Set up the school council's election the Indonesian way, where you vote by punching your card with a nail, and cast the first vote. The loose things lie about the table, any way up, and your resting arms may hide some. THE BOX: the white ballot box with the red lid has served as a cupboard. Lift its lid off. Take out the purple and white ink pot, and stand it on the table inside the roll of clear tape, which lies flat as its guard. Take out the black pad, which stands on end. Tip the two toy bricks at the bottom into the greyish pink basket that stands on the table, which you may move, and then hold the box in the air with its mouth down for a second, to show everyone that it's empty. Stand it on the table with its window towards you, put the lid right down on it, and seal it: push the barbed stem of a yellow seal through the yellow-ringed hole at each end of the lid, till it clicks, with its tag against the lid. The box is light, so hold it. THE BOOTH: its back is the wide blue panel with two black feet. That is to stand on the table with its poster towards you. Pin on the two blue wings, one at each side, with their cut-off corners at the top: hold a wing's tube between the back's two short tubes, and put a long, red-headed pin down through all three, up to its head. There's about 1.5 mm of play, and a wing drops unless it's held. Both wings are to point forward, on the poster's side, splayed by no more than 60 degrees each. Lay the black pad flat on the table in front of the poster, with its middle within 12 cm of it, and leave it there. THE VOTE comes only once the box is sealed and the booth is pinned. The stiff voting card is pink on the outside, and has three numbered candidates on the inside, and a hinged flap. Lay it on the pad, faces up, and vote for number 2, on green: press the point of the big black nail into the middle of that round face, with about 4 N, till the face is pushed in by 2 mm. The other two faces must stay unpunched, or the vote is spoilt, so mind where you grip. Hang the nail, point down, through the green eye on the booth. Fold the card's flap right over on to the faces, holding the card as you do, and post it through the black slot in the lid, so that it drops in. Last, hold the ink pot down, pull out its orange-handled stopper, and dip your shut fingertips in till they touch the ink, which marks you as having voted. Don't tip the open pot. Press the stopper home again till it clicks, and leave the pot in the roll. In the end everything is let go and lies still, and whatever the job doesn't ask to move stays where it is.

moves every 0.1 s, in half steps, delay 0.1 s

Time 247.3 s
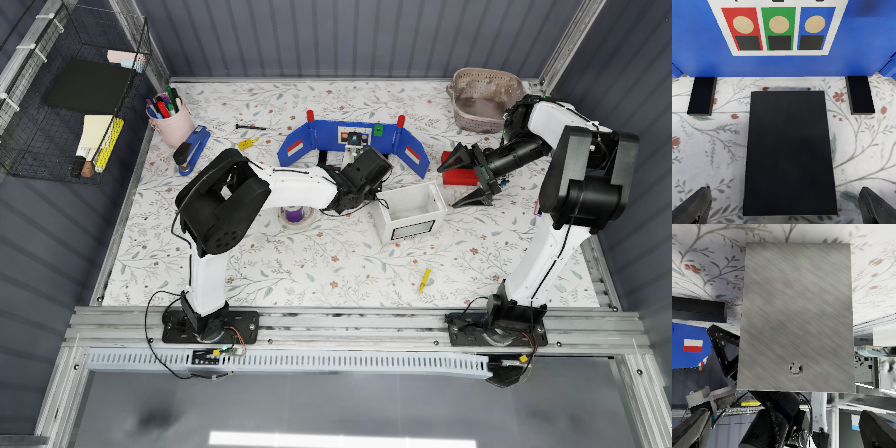C562 R556681369418554484520500402090 L506699390506570571599502490090

R498498496 L496502498
R500500496 L498504498
R502508494498504500500
R504516492498506500500
R495530488500508500500
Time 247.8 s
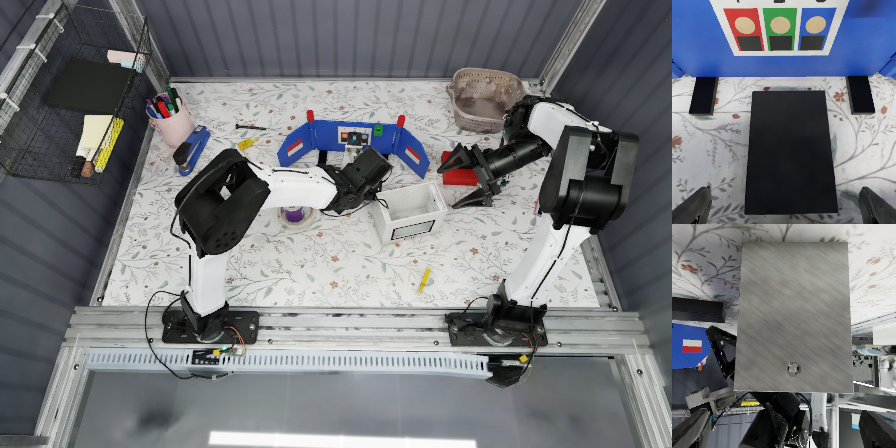C562 R556681368417554483519498402090 L506698390506570571599502490090

R488538495504510498500
R488526501508508498500
R482516509512506497500
R475508513514504497500
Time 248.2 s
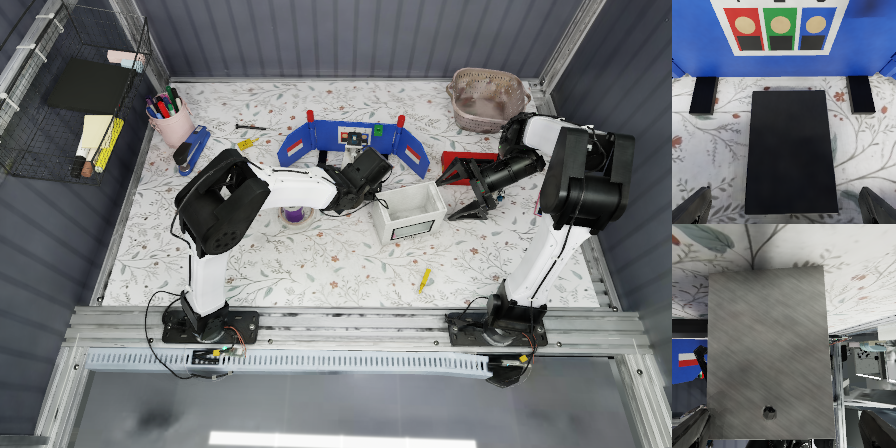C562 R555688365416552483516494401090 L506698390506570571599502490090

R470508510512502497500
R472506507510502497500
R478502507508502498500
R478502505506502500500 L504496502
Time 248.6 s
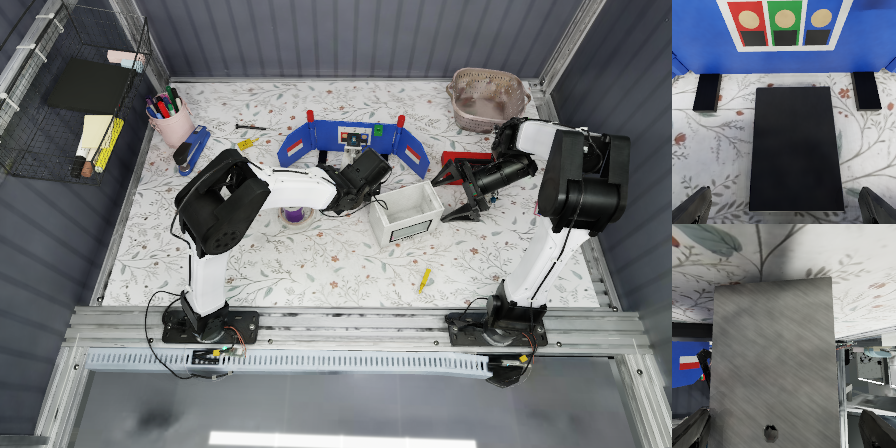C562 R552690366417553485515496401090 L505699389504570571599504490090

R480500507508502500500 L504496502
R480500507508502500500 L504496502
R486496507508502498500 L504496502
R488494507510502497500 L504496502
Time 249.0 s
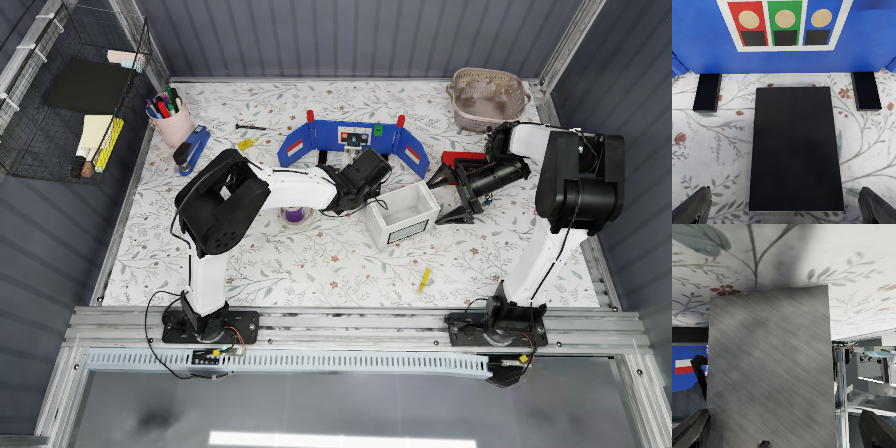C562 R549692365416553484515495401090 L505699389504570571599504490090

R490494507510502497500 L504496502
R490494507508502500500 L504496502
R492492506508502500500 L504498502
R494492506508502500500 L504498502
